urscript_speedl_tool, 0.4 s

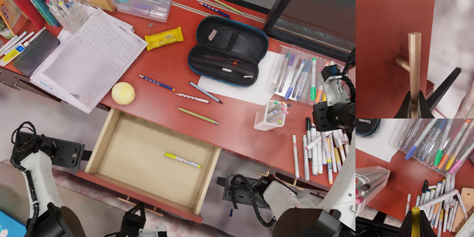R 369 705 137, 1 97 23, 99 -4 16, 11. L -123 959 -131, 24 71 67, -25 71 -66, 9. Camera 1027, 0 99 17, 100 0 0

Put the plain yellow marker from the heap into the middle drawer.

speedl(in_tool([0.053, -0.126, -0.060, 0.04, 0.03, -0.37]), a=5) # right
rq_move(255) # right
speedl(in_tool([0.000, 0.000, 0.000, 0.00, 0.00, 0.00]), a=5) # left
rq_move(255) # left
